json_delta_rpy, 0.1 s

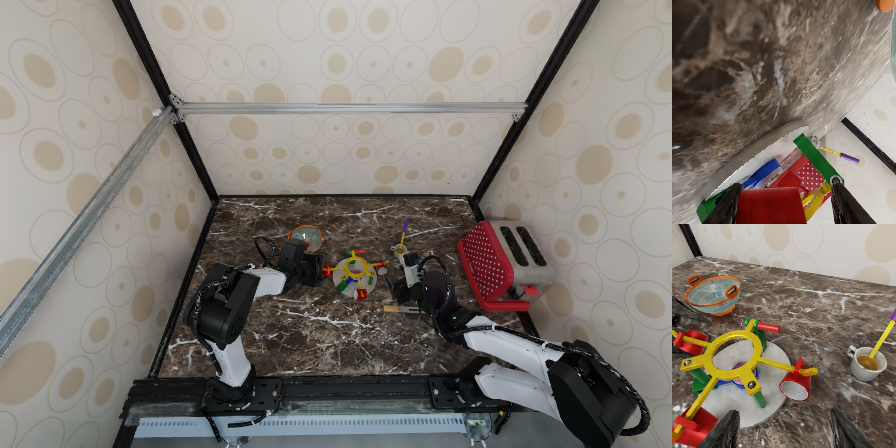R 297 -129 135, 81 44 -39, 45 -89 -7, 60. L 366 82 53, 46 -64 -62, 77 -6 63, 57. Camera -120 66 885, 63 -2 -77, -2 -100 1

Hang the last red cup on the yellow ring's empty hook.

{"left": {"grip": 0.62}}
